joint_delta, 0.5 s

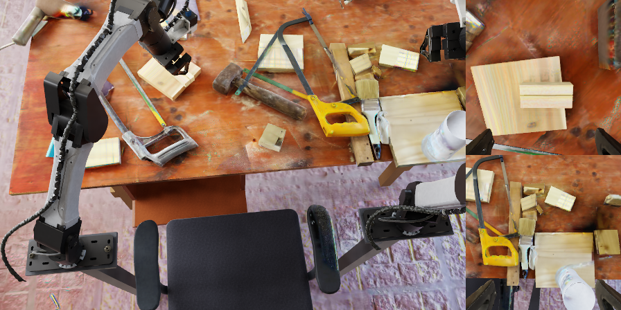R joints -13 76 99 -85 -7 -12, 270 -442 311, 49 1 -87, 2 -100 0, 93. L joints -29 139 137 -73 5 21, 456 133 103, 18 -19 -96, -77 -64 -2, 93. Camera -223 21 983, 41 -2 -91, -9 -100 -2

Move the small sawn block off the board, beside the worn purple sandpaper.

L498525521490512511500
